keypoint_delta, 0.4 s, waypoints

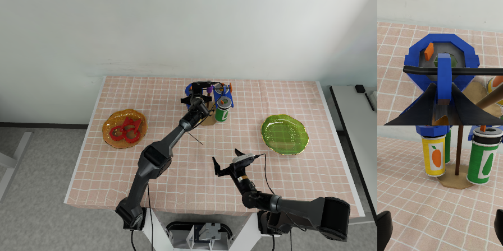R 151 866 330, -33 34 88, 94 0 35, 101. L 21 828 632, -6 63 77, 100 0 7, 9. Camera 1034, -1 87 49, 100 1 0

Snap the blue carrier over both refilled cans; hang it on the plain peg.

R500500500496500498504500502 L500502501490502499508502500
